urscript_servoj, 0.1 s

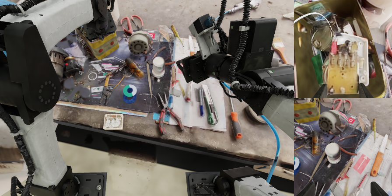R joints 9 70 46 -16 -15 -12, 349 -132 182, 69 37 -62, 47 -88 0, 72. L joints -12 126 105 -40 -21 -32, 539 178 112, 52 26 -81, 44 -90 -1, 41. Camera 55 -4 558, 41 0 -91, -1 -100 0
servoj([0.1498, 1.2191, 0.8082, -0.2817, -0.2684, -0.2175]) # right
rq_move(61) # right
servoj([-0.2128, 2.1992, 1.8373, -0.6974, -0.3698, -0.5624]) # left
rq_move(143) # left

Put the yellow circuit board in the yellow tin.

rq_move(62) # right
servoj([-0.2121, 2.1915, 1.8302, -0.6909, -0.3675, -0.5636]) # left
rq_move(155) # left
